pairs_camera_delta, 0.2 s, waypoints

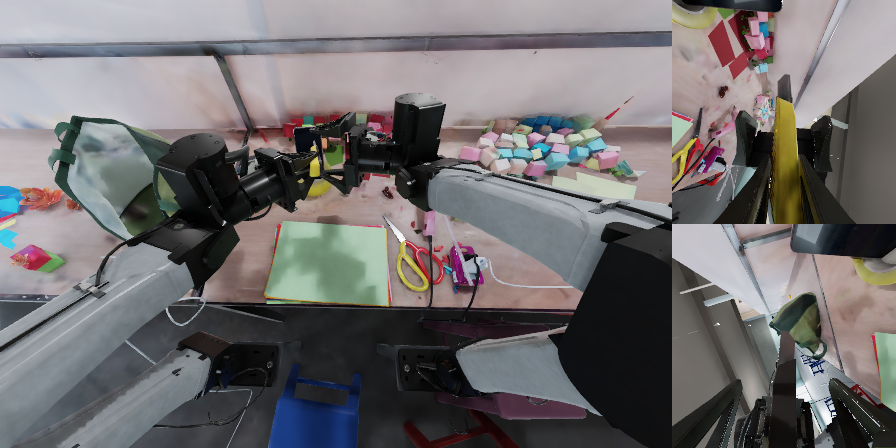R -32 -143 429, -93 -18 32, 10 71 69, 91. L -43 -114 395, 69 -53 49, -12 -75 -65, 29. Camera 556, -1 -47 -88

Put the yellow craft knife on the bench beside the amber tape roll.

R: position x=-9 y=+19 z=+21 rotation rx=-3.1 ry=+1.0 rz=-1.0 grip=-63 | L: position x=+0 y=+0 z=+4 rotation rx=+0.3 ry=-0.1 rz=+0.2 grip=-29
